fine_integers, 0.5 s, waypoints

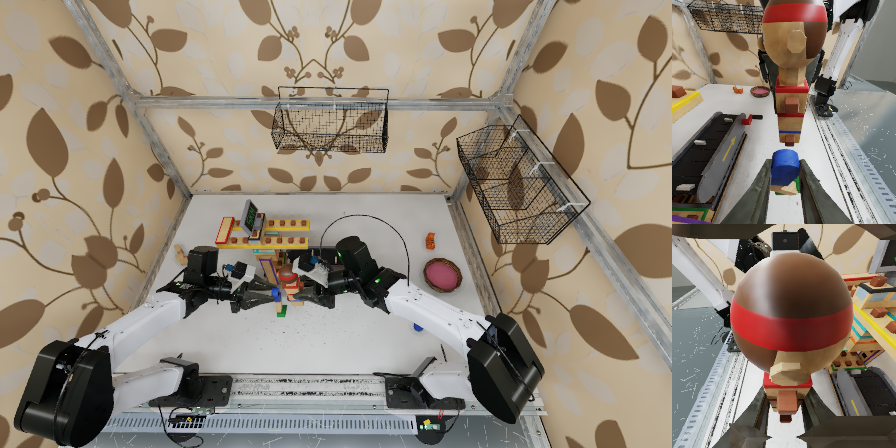R 196 22 219, -1 92 -39, 100 -3 -7, 31. L 200 98 192, 0 -98 -20, -100 -1 5, 30. Camera -112 -76 867, 63 1 -78, 1 -100 0
19571,2164,21882,-15423,-14313,-9404,3114,20022,9800,19160,13822,-13128,10674,3007

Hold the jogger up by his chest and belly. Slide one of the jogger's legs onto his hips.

19754,2668,24143,-14611,-14564,-10315,608,19982,9838,20459,13251,-13389,11206,532
